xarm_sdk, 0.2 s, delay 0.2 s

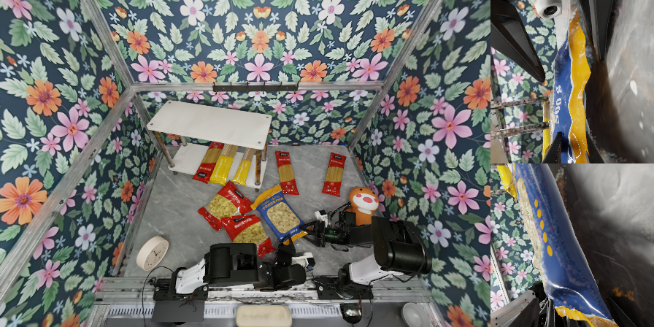R 208 -187 35, 28 90 -33, -22 -27 -94, 57. L 178 -114 40, 93 -30 -21, -19 9 -98, 19. Camera -108 60 897, 63 0 -78, 0 -100 -1
right.set_servo_cartesian([207.9, -186.6, 35.0, -109.3, 7.0, -19.8])
right.set_gripper_position(509)
left.set_servo_cartesian([178.4, -113.7, 39.9, -101.8, 1.5, -108.0])
left.set_gripper_position(174)

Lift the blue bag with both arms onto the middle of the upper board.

right.set_servo_cartesian([225.2, -189.1, 45.2, -101.0, 6.8, -22.2])
right.set_gripper_position(129)
left.set_servo_cartesian([178.2, -114.6, 40.9, -102.1, 0.8, -108.2])
left.set_gripper_position(0)
